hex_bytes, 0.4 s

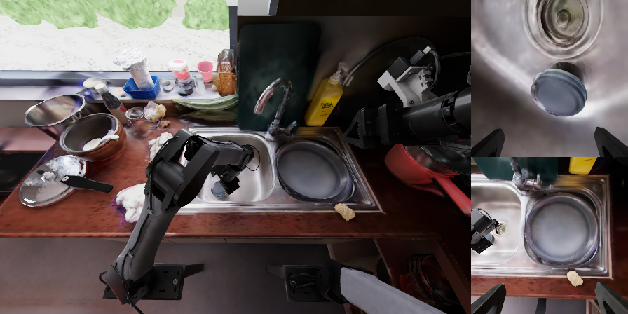R 288 246 220, -1 87 49, 100 -1 2, 92. L -67 650 290, -37 93 4, 61 28 -74, 91. Camera 760, 0 83 55, 100 0 0

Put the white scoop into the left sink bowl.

8008008008008008000006E84FB59C8348E84C6001
